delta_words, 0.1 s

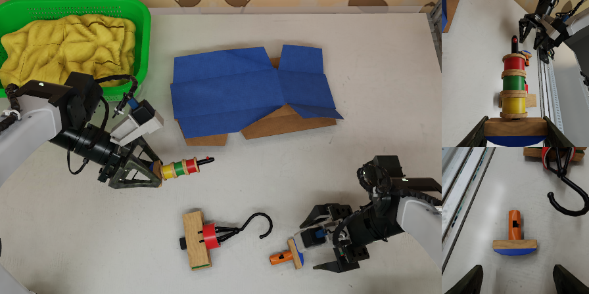R 170 789 132, -64 75 -15, -24 -1 97, 76. L -125 688 247, 84 48 -27, 7 -59 -80, 57. Camera 834, -1 92 40, 100 1 0

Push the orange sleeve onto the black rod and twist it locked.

R left 11 down 11 near 8 tipnear 1 ccw 1 open 1 L right 0 tipaway 0 close 41
